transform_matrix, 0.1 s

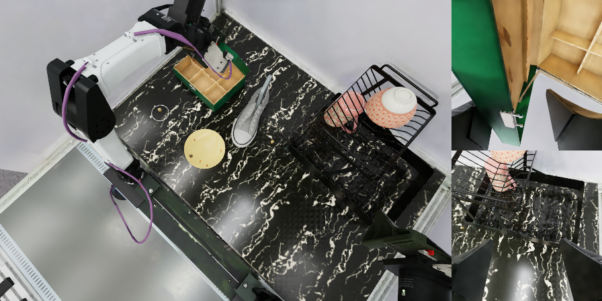R 335 -284 346, 92 19 -34, 20 -98 -2, 84. L 492 392 183, 63 -2 -77, -77 5 -63, 60. Camera 149 -5 763, 18 16 -97, 67 -74 0
right matrix: 0.334 0.199 0.921 0.335 0.052 -0.980 0.193 -0.284 0.941 -0.017 -0.338 0.346; gripper: 0.084
left matrix: -0.050 -0.772 0.634 0.492 -0.999 0.048 -0.021 0.392 -0.014 -0.634 -0.773 0.183; gripper: 0.060

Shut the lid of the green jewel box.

right matrix: 0.333 0.200 0.921 0.335 0.052 -0.980 0.194 -0.284 0.941 -0.016 -0.337 0.346
left matrix: -0.048 -0.741 0.670 0.458 -0.999 0.041 -0.027 0.397 -0.008 -0.671 -0.742 0.181
